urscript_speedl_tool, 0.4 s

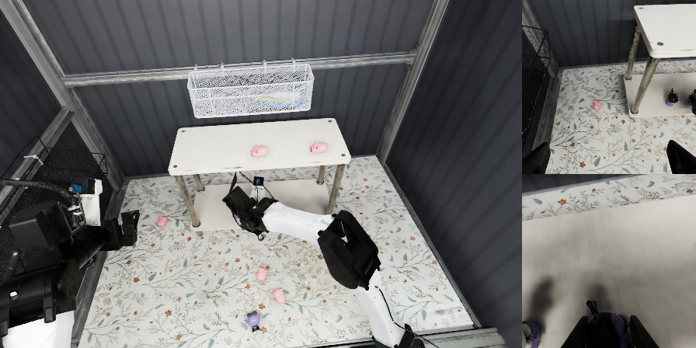R -32 768 568, 9 68 73, 99 0 -12, 35. L -342 499 357, -1 48 88, 100 -1 1, 94. Camera 874, -3 72 69, 100 4 0

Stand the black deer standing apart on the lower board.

speedl(in_tool([0.001, 0.000, 0.003, -0.01, 0.01, -0.01]), a=5) # right
rq_move(173) # right
speedl(in_tool([0.000, 0.000, 0.000, 0.00, 0.00, 0.00]), a=5) # left
rq_move(0) # left
